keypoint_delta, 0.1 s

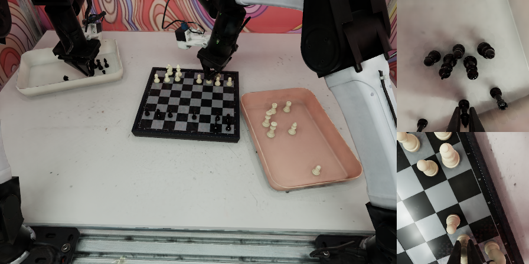R 29 438 582, -23 97 12, 49 0 87, 8. L -305 454 618, 1 99 11, 98 1 -19, 8. Camera 483, 0 75 66, 100 0 0

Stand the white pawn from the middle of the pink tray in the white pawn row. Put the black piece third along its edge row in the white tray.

R500500500502500504498500496 L500503500496499501505499499
